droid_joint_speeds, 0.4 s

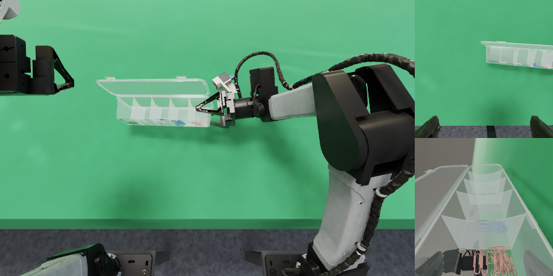R joints 12 126 67 10 -78 31, 382 18 88, -7 99 -15, 22 -13 -97, 81. L joints 13 78 99 -83 7 10, 282 274 322, 49 -1 -87, 1 -100 2, 93. Camera 54 7 568, 46 -1 -89, 0 -100 1

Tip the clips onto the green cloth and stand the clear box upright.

[0.00, 0.08, 0.02, 0.36, -0.05, 0.69, 0.24, 0.00, 0.00, 0.00, 0.00, 0.00, 0.00, 0.00]
